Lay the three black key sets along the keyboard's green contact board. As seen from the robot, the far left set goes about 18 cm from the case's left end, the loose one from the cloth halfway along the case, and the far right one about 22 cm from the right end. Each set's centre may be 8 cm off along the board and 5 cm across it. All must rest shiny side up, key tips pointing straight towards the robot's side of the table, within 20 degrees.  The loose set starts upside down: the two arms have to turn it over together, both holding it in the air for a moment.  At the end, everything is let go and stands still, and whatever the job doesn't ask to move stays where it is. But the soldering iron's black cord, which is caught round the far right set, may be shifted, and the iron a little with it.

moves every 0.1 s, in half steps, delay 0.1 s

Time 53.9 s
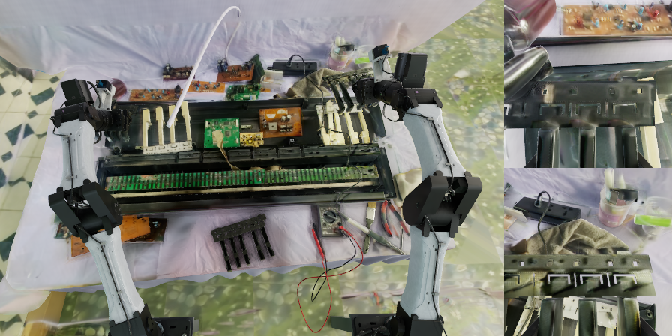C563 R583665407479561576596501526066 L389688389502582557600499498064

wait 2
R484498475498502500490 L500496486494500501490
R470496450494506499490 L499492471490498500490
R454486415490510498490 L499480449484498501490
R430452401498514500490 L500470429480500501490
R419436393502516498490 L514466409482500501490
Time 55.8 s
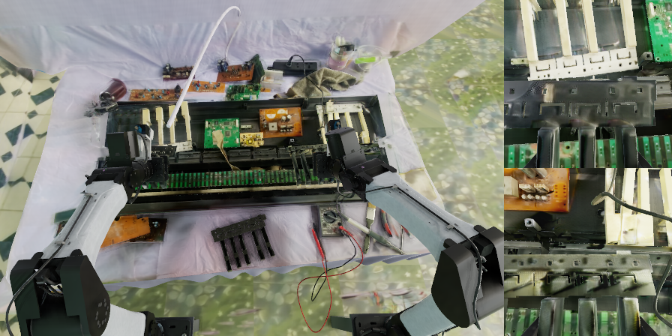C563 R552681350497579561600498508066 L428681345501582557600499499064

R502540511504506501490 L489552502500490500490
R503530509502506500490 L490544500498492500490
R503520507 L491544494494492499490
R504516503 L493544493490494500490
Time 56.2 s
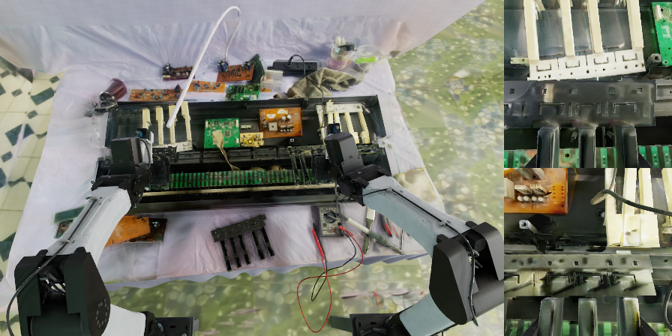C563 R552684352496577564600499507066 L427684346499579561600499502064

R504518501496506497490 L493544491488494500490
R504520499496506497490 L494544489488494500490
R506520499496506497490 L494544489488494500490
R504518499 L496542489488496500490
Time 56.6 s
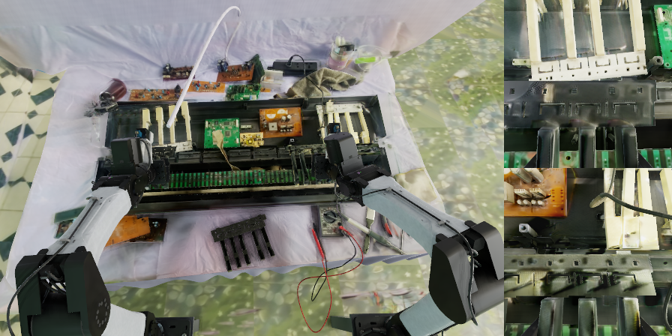C563 R552685352497576565600499506066 L427685346498579561600499503064

R502512498 L498532489490498498490
R500506498 L499518492494498499490
L499506494
L499502496
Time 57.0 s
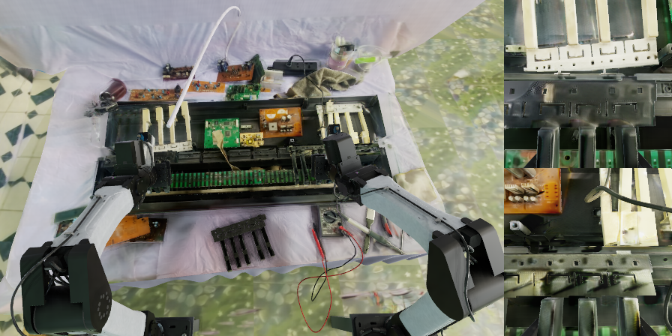C563 R553686352499577564600498504066 L427689345498581558600499505064

hold
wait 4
R500510500 L500510498
R500520502 L501522496
R500530502 L500530498
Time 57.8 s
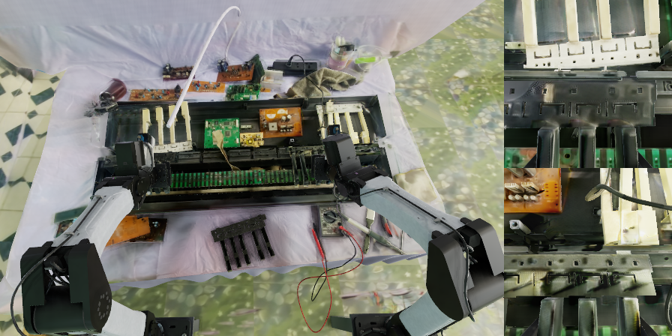C563 R553687352499577564600498504066 L427690345498582558600499505064

R497530504 L499532504
R497518504500498500514 L501530504500502500515
R497506506502498500514 L502528502498502500515
R497496506502498502511 L501512504500502500511
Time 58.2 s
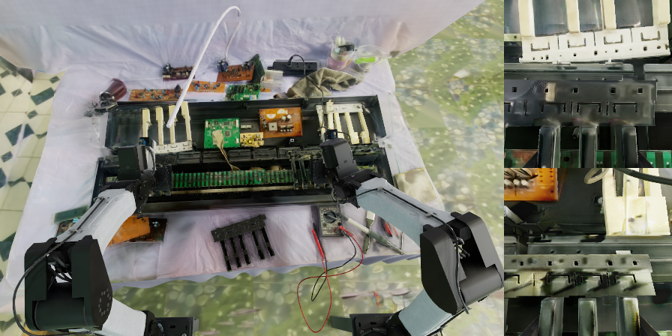C563 R553692352499578563600498504072 L426694344497582557600500506071

R498494502 L503498507
R499476492 L503478496
R501454484 L502458488
R499422467 L502432478
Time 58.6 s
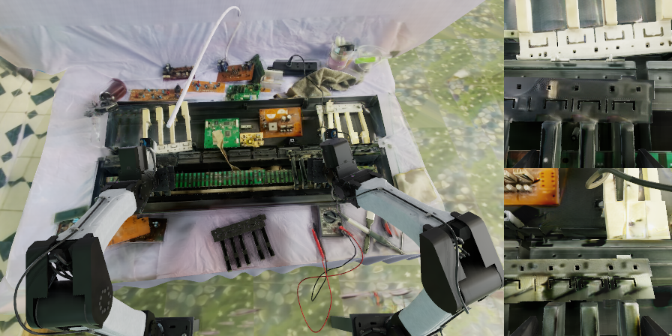C563 R553692352499577563600498504078 L426695343497583556600500506077

R499386457 L502408474
R481364434502496502483 L509382469
R468362413498496500483 L516372464
R440414386488492498490 L521380461
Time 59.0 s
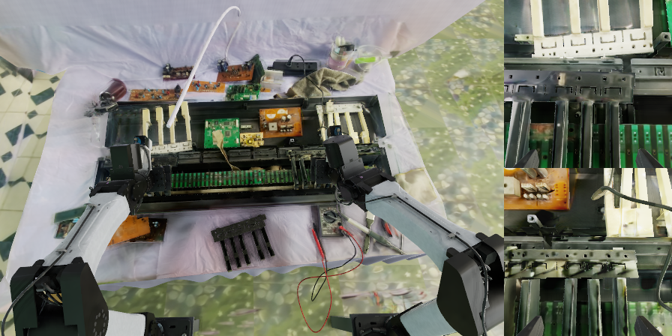C563 R550678346497577564600499506066 L427683339497582557600500506077

R425466369479488494500 L526394458
R418506362473488491500 L525420462
R418516362471488491500 L518438465
R421508367475492494500 L513452472
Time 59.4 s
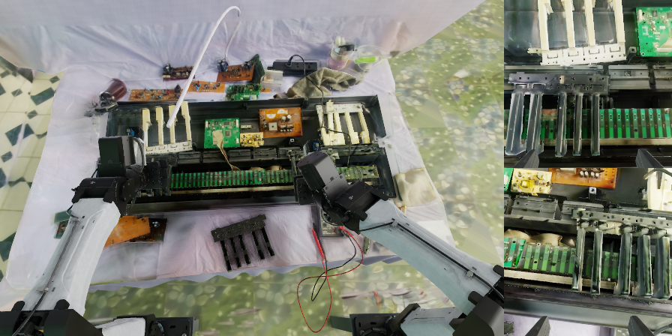C563 R535672330491580559599499516061 L430669335498581559600500504077

R420502375477492494500 L508458479
R417504378479494494500 L504466487
R417510378477492492500 L503468494
R432532399477496490500 L502470498
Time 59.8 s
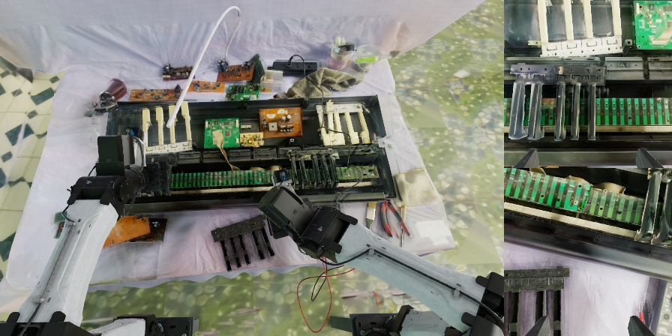C563 R517673308486586549596500527061 L431666332498583556600500505077

R446546422481498491500 L504470501506500499500
R476558461487502494500 L504468503508500499500
R494560489490504496500 L503468505508500499500
R501546504494504499500 L503472505508500499500
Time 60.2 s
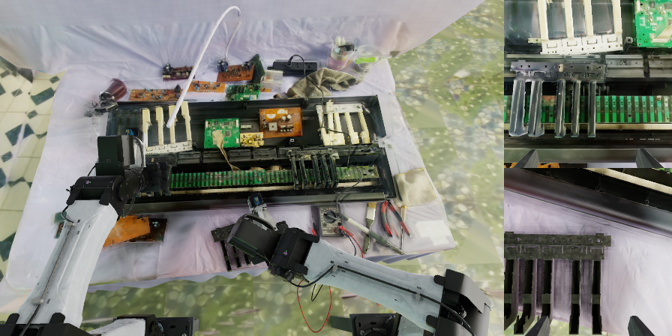C563 R505682294487590541595499532061 L431665331498583555600499505077

R501536508 L502482502
R501520504 L502496500
R506510503
R510504502
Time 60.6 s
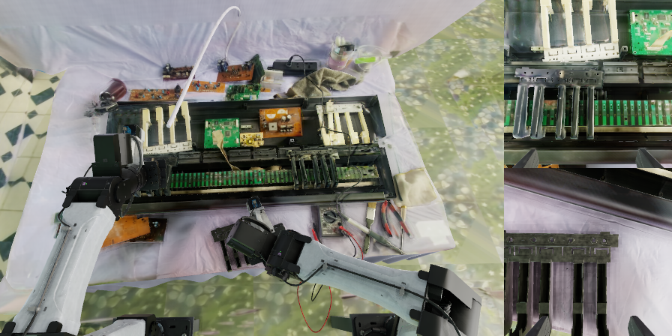C563 R503687295487591540595499532061 L432662332498582558600499505077

R510504500
R512506500494502497500
R512504500495502495500
R511504498
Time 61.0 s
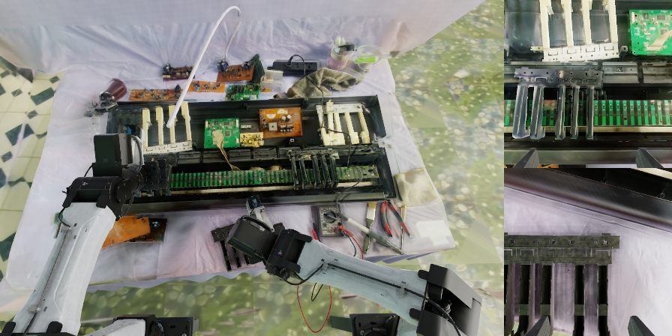C563 R503687295486591540595500531061 L432662332498582558600499505077

R509504495
R505502497
hold
hold
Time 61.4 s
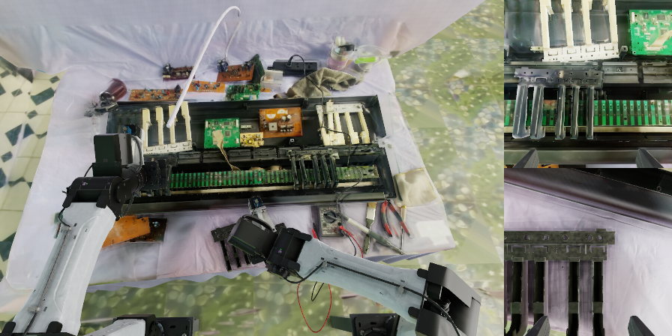C563 R505688295489592538595499531061 L432662332498582558600499505077

R498496502
R495494503
R495494503
R495496503
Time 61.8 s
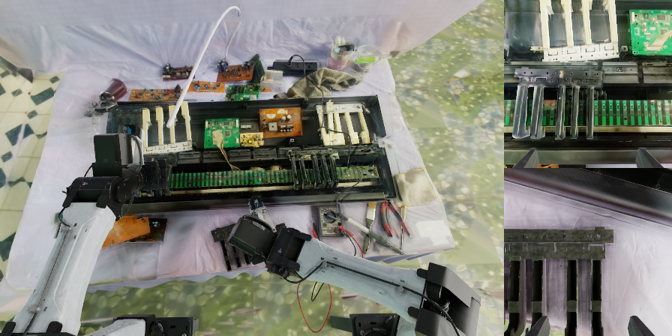C563 R505688295489592538595498531061 L432662332498582558600499505077

hold
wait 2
R495528505
R493552507
R493568507
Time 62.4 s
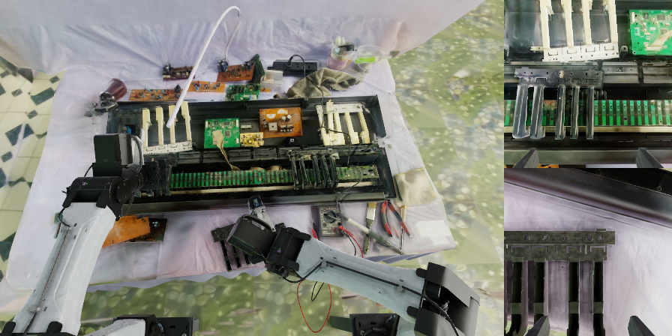C563 R504689295489592538595499531061 L432662332498582558600499505077

R499556504
R496544510
R491534515503500505500
R493536515
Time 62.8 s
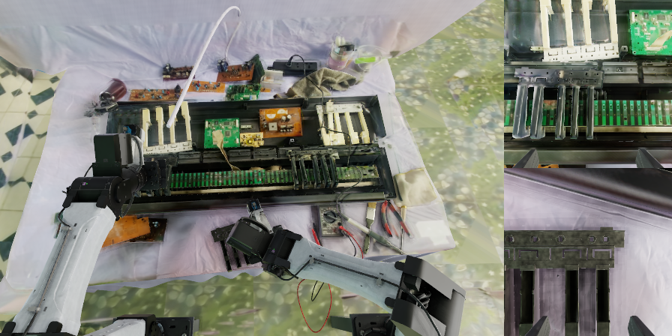C563 R504697296490592538595498530061 L432662332498582558600499505077

R498540510
R501534508
R501526506
R501522504
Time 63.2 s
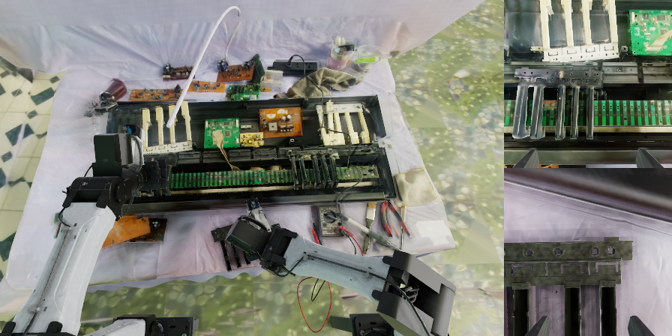C563 R503701298489591539596499529061 L432662332498581558600499505077

R501524504
R501528504
R503530505
R504522501
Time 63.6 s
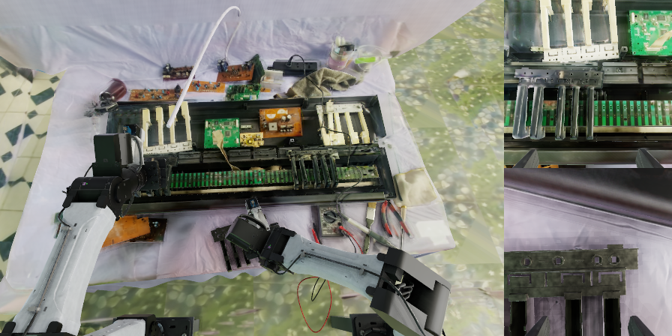C563 R502703300489591539596500528061 L432662332498581558600499505077

R504516499
R505512497
R505512497
R507512495
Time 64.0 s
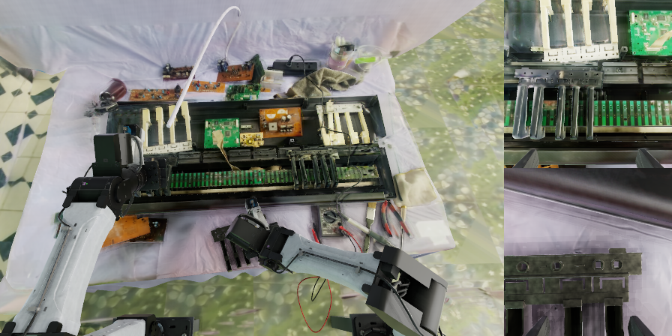C563 R501704300488591539596500529061 L432662332498581558600499505077

R507512495
R507510495
R502506498
hold
